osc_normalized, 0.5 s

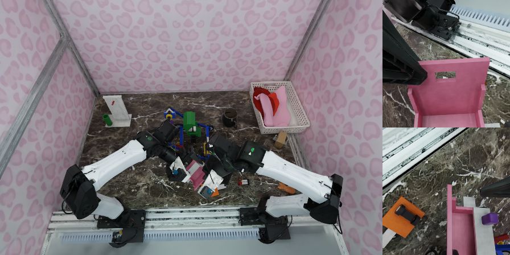R 102 -50 223, -1 50 -87, 52 74 42, 4. L 134 2 209, -33 -73 -60, -54 66 -52, 95. Camera -178 11 986, 55 -1 -83, -2 -100 0

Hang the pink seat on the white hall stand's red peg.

[0.000, 0.000, 0.000, 0.000, 0.000, 0.000, 1.00, -0.026, -0.054, -0.048, 0.001, 0.001, 0.003, -1.00]
